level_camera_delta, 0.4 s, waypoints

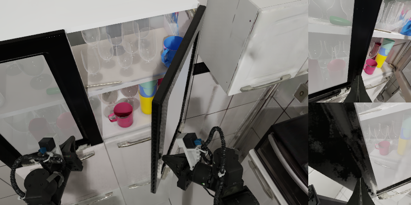R 36 634 284, -83 26 50, 56 31 77, 0. L -255 646 352, 10 5 99, 98 -17 -9, 0. Camera 866, 0 79 61, 100 0 0

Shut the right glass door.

R449473534517506522500 L500500500499499500500
